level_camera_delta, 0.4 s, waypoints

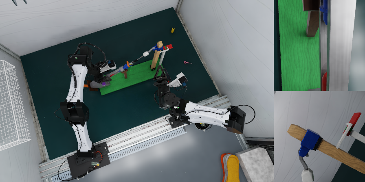R 126 813 319, -5 -4 100, 48 87 6, 58. L -170 966 340, 58 81 0, 23 -16 -96, 63. Camera 1093, 0 97 25, 100 0 0

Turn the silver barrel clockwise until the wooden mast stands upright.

R500500500500500500501 L500483490529483514501
